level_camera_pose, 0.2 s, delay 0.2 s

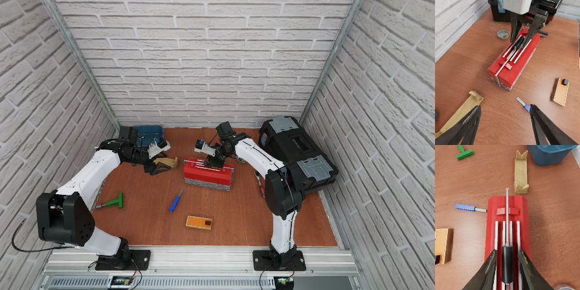R -42 726 495, -60 79 12, 20 0 98, 33. L -219 682 465, 69 67 26, 35 0 -94, 64. Camera 886, 0 77 64, 100 -1 0
R490682374440579512520500598033 L445670366569567526535500406064

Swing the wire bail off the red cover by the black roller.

R490682374440579512520500598025 L445670366569567526535500406063
